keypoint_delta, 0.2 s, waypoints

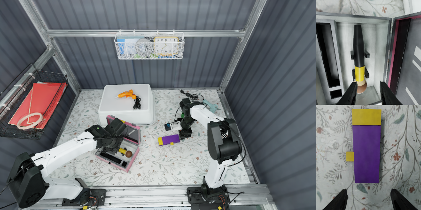R 123 803 446, -26 97 -4, -18 -1 98, 64. L -227 767 360, -1 95 32, 39 -29 88, 34. Camera 867, -1 77 64, 100 1 0

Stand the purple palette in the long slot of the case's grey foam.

R496524498503499492501502501 L500500500498502496501499503
